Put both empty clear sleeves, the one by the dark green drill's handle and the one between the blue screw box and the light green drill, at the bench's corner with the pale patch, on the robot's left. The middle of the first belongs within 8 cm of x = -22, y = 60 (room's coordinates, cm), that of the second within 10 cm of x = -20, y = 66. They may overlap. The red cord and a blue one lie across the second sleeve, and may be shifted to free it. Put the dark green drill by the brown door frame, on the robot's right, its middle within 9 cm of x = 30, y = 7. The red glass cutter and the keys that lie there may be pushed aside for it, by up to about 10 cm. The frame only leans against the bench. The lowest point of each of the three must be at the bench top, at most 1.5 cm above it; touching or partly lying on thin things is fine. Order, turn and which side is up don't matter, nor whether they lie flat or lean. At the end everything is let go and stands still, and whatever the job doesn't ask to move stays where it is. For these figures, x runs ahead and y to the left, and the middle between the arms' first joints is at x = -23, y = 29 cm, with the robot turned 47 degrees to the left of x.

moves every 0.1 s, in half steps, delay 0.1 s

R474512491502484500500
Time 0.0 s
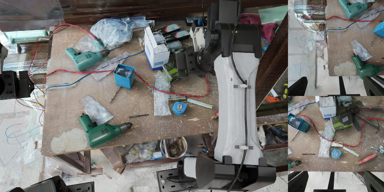C560 R537618347494589545599500514092 L408615327494587548599500513092

R447526480506470502500
R451520480506472502500
R439514473510466504500
R429516475512460505500
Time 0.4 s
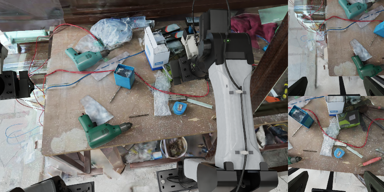C560 R532623345489589544597499526092 L408615327494587548599500513092

R439514475508464506500
R437516475508462506500
R429520475510458508500
R439516475508464506500
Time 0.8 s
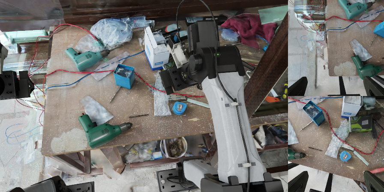C560 R522628341479587544590499544092 L408615327494587548599500513092

R437516473506464508500
R429518473508460508500
R439516475506466508500
R437518471506462508500
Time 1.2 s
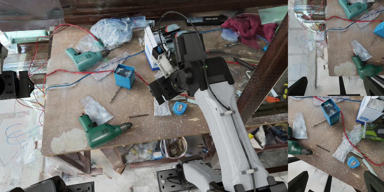C560 R512632337470586541580500560092 L408615327494587548599500513092

R429520469508458510500
R439514473506464510500
R439516469504464510500
R431518469507460512500
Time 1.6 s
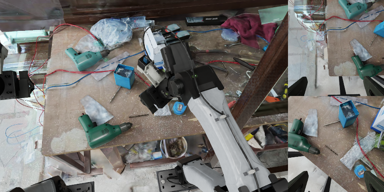C560 R504636335461584538568500573092 L408615327494587548599500513092

R441516471504464510500
R438518467502462510500
R428520467505458512500
R441516469502464510500
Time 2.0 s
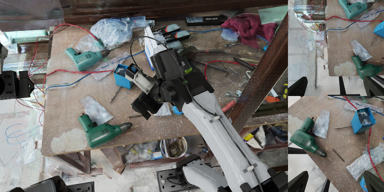C560 R494640331451581531553499585092 L408615327494587548599500513092

R438522467500462508500
R428526467502458510500
R441524471500464508500
R440528465498462508500
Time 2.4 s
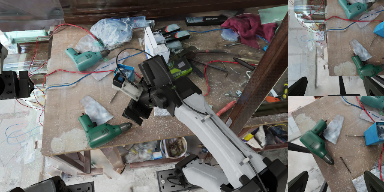C560 R485645327444579523536499593092 L408615327494587548599500513092

R430526465498458510500
R442522467498464508500
R440526465496462508500
R432524463499456512500
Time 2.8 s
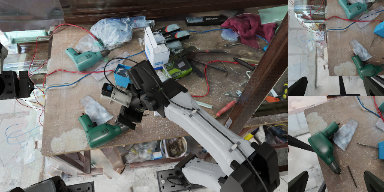C560 R476649324438578513520499598092 L408615327494587548599500513092

R442522467496462510500
R446532462496460510500
R440534463497454512500
R444548460495448512500
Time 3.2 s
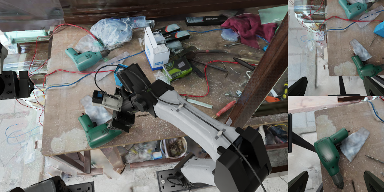C560 R467654321434575501501500600092 L408615327494587548599500513092

R456552464494450510500
R469540467497456512500
R477530473499462512500
R483526477499468512500
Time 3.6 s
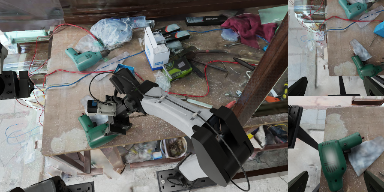C560 R462663319434574486481502598092 L408615327494587548599500513092

R487522481499474512500
R491518482496478510500
R493514486496482508500
R491514488496484508500
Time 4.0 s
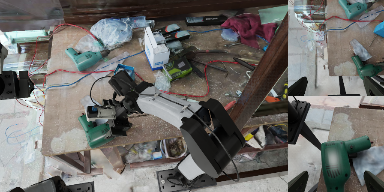C560 R461667317434572479470501595092 L408615327494587548599500513092

R494514490496484508500
R494512490496484508500
R494508492496488508500
R494500494496492508500
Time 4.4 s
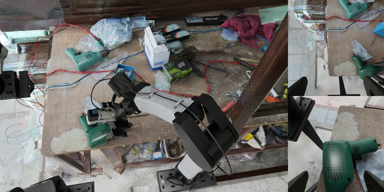C560 R461670316435571474464501593092 L408615327494587548599500513092

R496496496496496506500
R496494498496498506500
R496496498496498506500
R496496498496498506500
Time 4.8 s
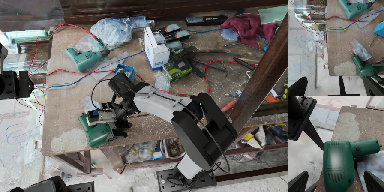C560 R461670316435571473463501593092 L408615327494587548599500513092

R496496498496498506500
R496496498496498504500
R496496498496498504500
R496496498
R498496498
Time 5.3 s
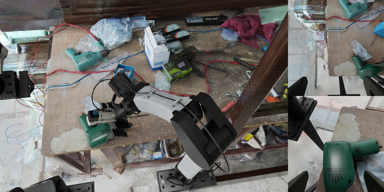C560 R461670316434570473462501593092 L408615327494587548599500513092

R498496498
R498496498
R498496498
R498496498
R498496498
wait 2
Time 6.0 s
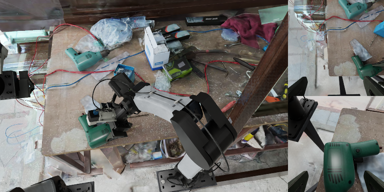C560 R460670315434569472462501592092 L408615327494587548599500513092

hold
hold
hold
R490522500
R482542499498500502500
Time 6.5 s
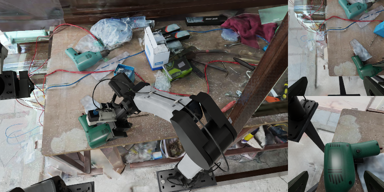C560 R460670316433569472462500592092 L408615327494587548599500513092

R484558493
R493564484492500496500
R495554482494500496500
R497548482494500498500
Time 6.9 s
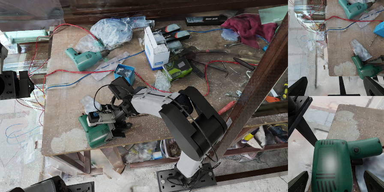C560 R458679317432568473463499593092 L408615327494587548599500513092

R499532482
R501518482494500496500
R499506484496498496460
R497504486498498498460
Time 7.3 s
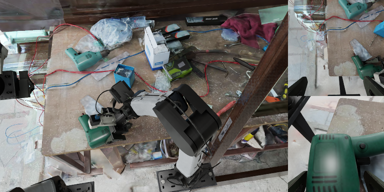C560 R458682316432568472463502593073 L408615327494587548599500513092

R496502492500498498460
R496504494500500498460
R496502494500500500460
R496502494500500498460
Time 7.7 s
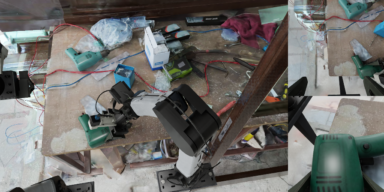C560 R458682316432568471463502593071 L408615327494587548599500513092

R486456495504500490490
R478410497507500482490
R474366503515498479490
R470330511523498487490
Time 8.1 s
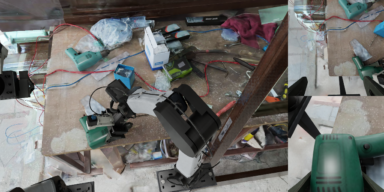C560 R460679314446578468463512592071 L408615327494587548599500513092

R463348518524500507490
R449368524525498527490
R459342516523496525490
R466356504517496523490
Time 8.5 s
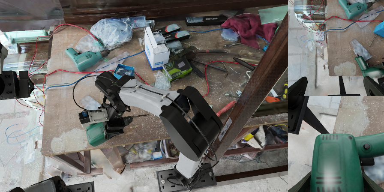C560 R462671315458586472466514593071 L408615327494587548599500513092

R468322503523494521490
R462344504521494527490
R460366504519494531490
R458398502517494533490
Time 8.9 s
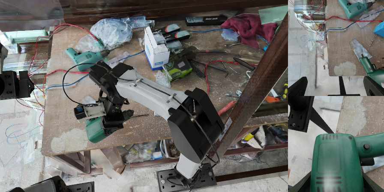C560 R462660316461589474466512593071 L408615327494587548599500513092

R466410496513494529490
R466410496513494531490
R466410496511494532490
R464410494511494532490
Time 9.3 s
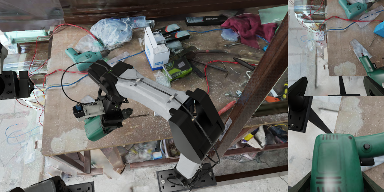C560 R462660316462589475466512593071 L408615327494587548599500513092

R464410494511494532490
R486406509513510529490
R511402522515526525490
R531400531517540521490
R546404538519548519490
R552414540517552513490
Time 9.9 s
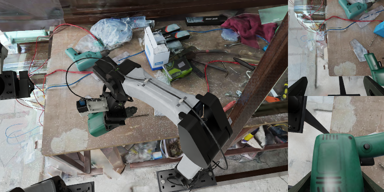C560 R468655321459590485481508598071 L408615327494587548599500513092

R554422538515552511490
R554426538512552509490
R556426538514552509490
R556426540514554509490
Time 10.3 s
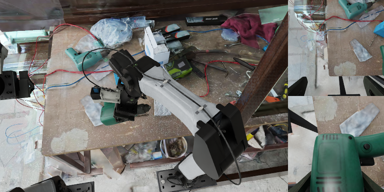C560 R479653327462593497509507599071 L408615327494587548599500513092

R556426542516554509490
R556428542516554509490
R556430544516554507490
R558432543518554507490
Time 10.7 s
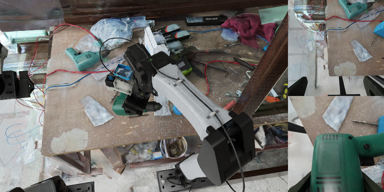C560 R490651333467594506537507593071 L408615327494587548599500513092

R558430545518554507490
R556426548522554507490
R558424547522554505490
R556420550524554505490
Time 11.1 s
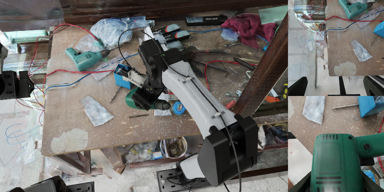C560 R501651338474596511561507579071 L408615327494587548599500513092

R556416554528556507490
R555412558530556505490
R555410562532556505490
R555408564534558504490
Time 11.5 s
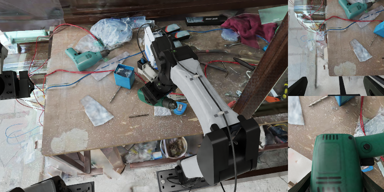C560 R510651343481597516581506559071 L408615327494587548599500513092

R559414563532558503490
R559418561532558501490
R561420563532558499490
R561422565530558497490
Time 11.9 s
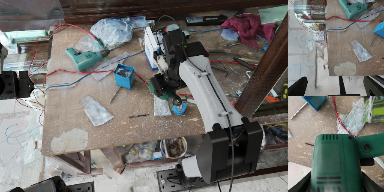C560 R519649347487597522594505534071 L408615327494587548599500513092

R561426567530560497490
R565426567532560495490
R567426565534562493490
R569426565536562492490
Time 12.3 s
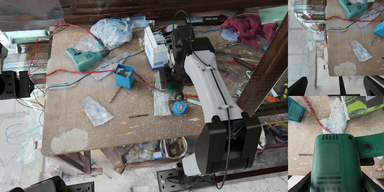C560 R527649353495597523600503507071 L408615327494587548599500513092

R573424565536562490490
R577424561538562488490
R579426559537562486490
R583426556539562484490
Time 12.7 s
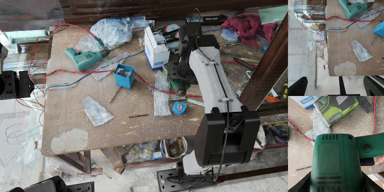C560 R536649358504596526598502479071 L408615327494587548599500513092

R584428554539564482490
R588428552539564478490
R592430546539564476490
R598430544539564474490
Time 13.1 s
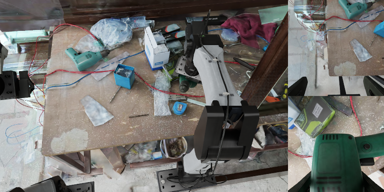C560 R545651361514595527589500453071 L408615327494587548599500513092

R602432540541564470490
R604438533539564468490
R605442525536564464490
R609452515532564463490
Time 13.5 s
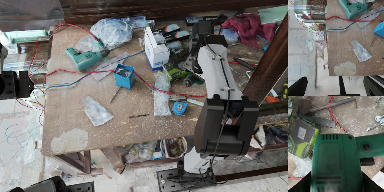C560 R555652366527592530573501432071 L408615327494587548599500513092

R612460507530564461490
R614462501530564457490
R616460499530564453490
R608452497526560453490 L515522515494506500500
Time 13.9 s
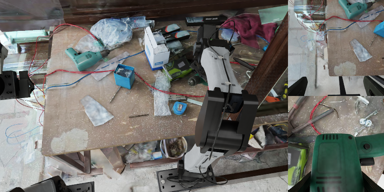C560 R566658366541588525553500415071 L408615327494587548599500513092

R602446495524554453490 L529542529490512498500
R598440496524550451490 L540564540484514499500
R582430498524540455490 L529554527486508499500
R582430494520540453490 L529552527486508499500
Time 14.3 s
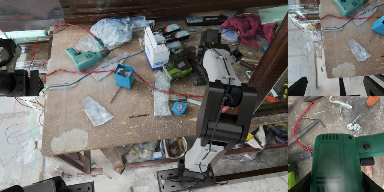C560 R574662366551584518536499407071 L413622332499590543600499504092

R586432492520542451490 L531552531488510501500
R594436492520544449490 L540564538484514501500
R584430492518538451490 L529554525486508499500
R585428484516538449490 L527552525486508501500
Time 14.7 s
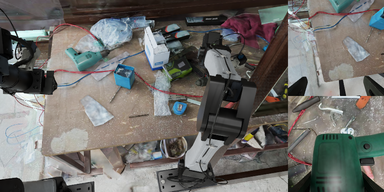C560 R580665365557581512523498403071 L419630338502593537600499496092

R589428478514540447490 L531554531486510501500
R597432474514544445490 L542566538484514501500
R585428476512538447490 L529556527486508501500
R587428466512536445490 L529554525486508503500
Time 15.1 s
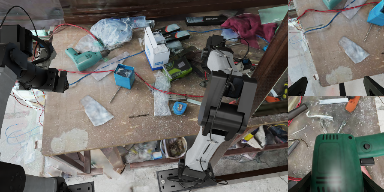C560 R587668362562578504510497401071 L425638344505595531599498489092

R588428456510536444490 L533554531486510503500
R596432442508540444490 L542566538484514503500
R586426448506534446490 L529550529488510503500
R578432455504530446490 L529542529490510504495
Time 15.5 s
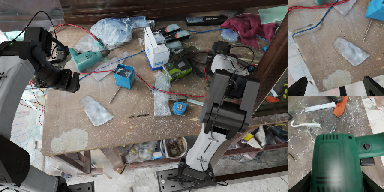C560 R594672356566575496497498400071 L430648349506597522598498483092

R572438461504526446490 L534542535490512504495
R572448457502526448490 L542552546488516505500
R564440459500524450490 L530536539494512504500
R553444470498520454490 L526538537496514504500
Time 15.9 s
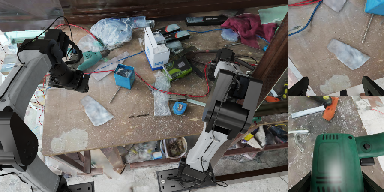C560 R598677351568573492491498400071 L436658353506599513597497476088

R543448486500514458490 L526542539496516504500
R536462492500510462490 L532558543490520506500
R532464491498510466490 L523546529492516504500
R516484491495506478490 L515548521494516506500
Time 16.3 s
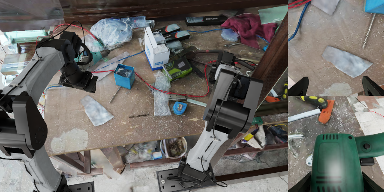C560 R600678351571570493489501401071 L440667357505600506595497469088

R502506496496502490490 L509554520496518506500
R492528498494498500490 L509574516490522506500
R494528496494498502490 L506562506488518507500
R496526496494500500520 L504536498492512504500
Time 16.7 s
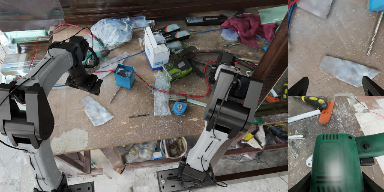C560 R600678351571570492489500401071 L441677360503600502593498462088

R494526496494500500520 L502510500498508502500
R494524496496500500517 L502504502
R494522490494500500500 L502504502
R494522490492500500500 L502504502
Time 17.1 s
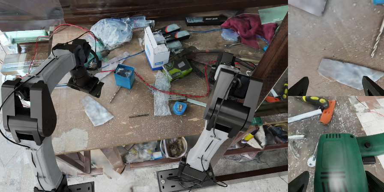C560 R600678352571570493489501401089 L441677360503600501592498461088

R494522490492500500500 L502504502
R488494493492500500500 L502504502
R484470495492500500500 L502504502
R484454501 L502502502
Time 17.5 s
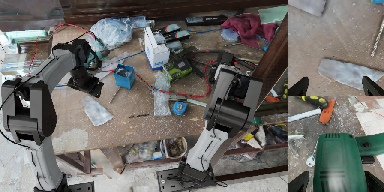C560 R600678350570571490489496401089 L441678360503600501592498460088

R489454513506500496500 L502502502
R489446523512500493500
R489440523512498493500
R495432522512500489500
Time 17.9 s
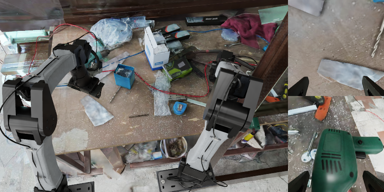C560 R597676350567573488490493401089 L441678360502600500591498459088

R499428520513500487500
R499432520513502487500
R499436518511502487500
R501438518511502487500
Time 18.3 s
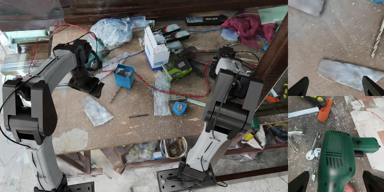C560 R597672351567574488490493401089 L441678360502600500591498459088

R501438518511500485500
R501438516511500485500
R501442514511500485500
R503446514511500485500
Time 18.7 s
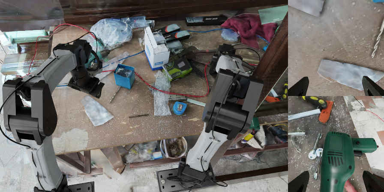C560 R596670351567574488490493401089 L441678360502600500591498459088

R503450514511502485500
R503452512509502488500
R503454512509502488500
R505456514511500485500
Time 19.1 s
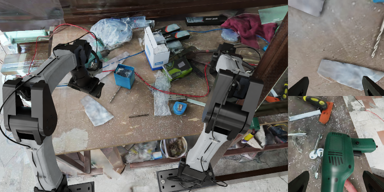C560 R596669351567574488490494401089 L441678360502600500591498459088

R505458512509500486500
R502458510509500488500
R502458510509500488500
R502458510509500488500
R502458510509500488500
R502458510509500488500
R504462510507500488500
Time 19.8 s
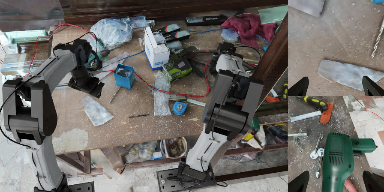C560 R596667352567573490490496401089 L441678360502600500591498459088

R506472506504502490500
R506484502502502492500
R506490500500502494500
R504492498
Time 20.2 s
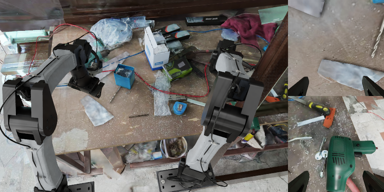C560 R596665353569572492490498401089 L441678360502600501591498459088

R504492500
R504492500
R504492500
R504492500
R504494500
R502494500
hold
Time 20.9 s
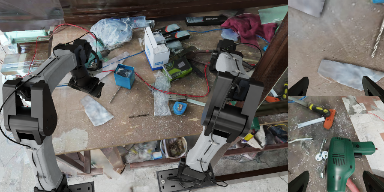C560 R596664353570571491489498401089 L441678360502600501591498459088

hold
hold
hold
hold
hold
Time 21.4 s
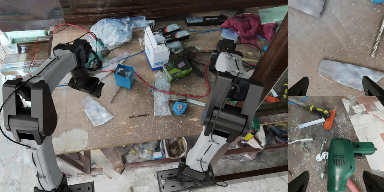C560 R596664353571570491489499401089 L441678360502600501591498459088

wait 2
R476486509500496500500 L504518498
R455468520500490500500 L508536496
R439454531504486500500 L511554485498502502500
R457462524506492500500 L505554472490502502500
